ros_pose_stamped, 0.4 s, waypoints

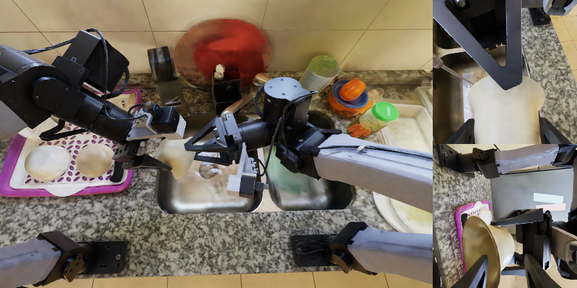R 196 24 363, -22 97 -10, 5 11 99, 42. L 204 77 346, -14 -67 -73, -98 17 3, 69. Camera 51 -11 710, 42 -2 -91, -3 -100 1
right_pose: {position: {x: 0.1955, y: 0.0242, z: 0.3626}, orientation: {x: 0.055, y: -0.739, z: -0.663, w: 0.101}}
right_gripper: {position: 0.0417}
left_pose: {position: {x: 0.2038, y: 0.0767, z: 0.3463}, orientation: {x: 0.602, y: -0.710, z: 0.224, w: 0.289}}
left_gripper: {position: 0.0694}

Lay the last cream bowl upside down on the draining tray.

right_pose: {position: {x: 0.2015, y: -0.0093, z: 0.3659}, orientation: {x: 0.050, y: -0.741, z: -0.661, w: 0.102}}
right_gripper: {position: 0.0722}
left_pose: {position: {x: 0.2143, y: 0.1113, z: 0.3617}, orientation: {x: 0.622, y: -0.714, z: 0.202, w: 0.250}}
left_gripper: {position: 0.0457}
